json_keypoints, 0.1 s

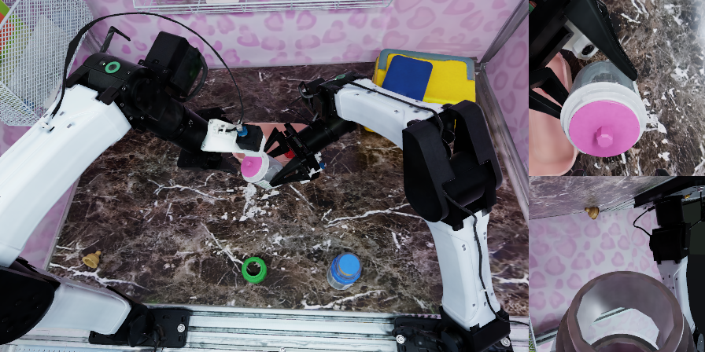R 297 39 149, -49 83 -26, -87 -45 19, 66. L 275 97 228, 5 -49 -87, -96 21 -17, 38. Camera -4 -8 699, 46 9 -88, 4 -100 -8
{"right": {"points": [355.9, -60.8, 179.9, 334.8, 58.5, 140.3, 260.0, 19.9, 156.8]}, "left": {"points": [269.1, 156.3, 332.3, 247.0, 103.0, 223.1, 302.7, 90.9, 233.1]}}

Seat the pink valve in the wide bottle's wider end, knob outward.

{"right": {"points": [355.9, -60.8, 179.9, 316.9, 49.2, 144.3, 278.1, 29.2, 152.8]}, "left": {"points": [272.9, 150.8, 324.8, 256.8, 97.9, 214.4, 312.6, 87.1, 226.8]}}
